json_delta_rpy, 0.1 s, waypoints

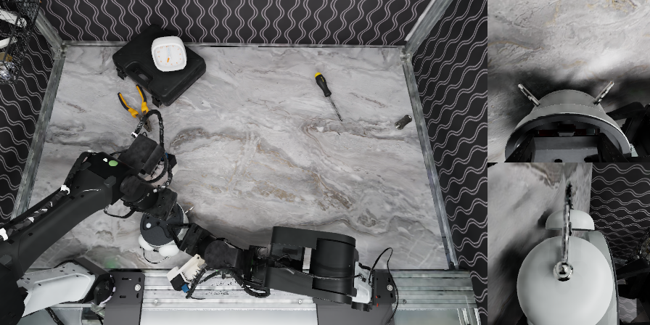R 130 127 48, 44 84 -31, 11 29 95, 53. L 182 158 78, -6 -24 -97, -33 -91 25, 55. Camera 0 -28 852, 37 -1 -93, 0 -100 1

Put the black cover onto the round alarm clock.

{"right": {"position": {"x": 0.1, "y": 0.0, "z": 0.2}, "rotation": {"roll": -0.2, "pitch": -0.1, "yaw": -0.4}, "grip": 0.14}, "left": {"position": {"x": 0.0, "y": -0.1, "z": -0.3}, "rotation": {"roll": 0.1, "pitch": 0.8, "yaw": -0.1}, "grip": 0.73}}
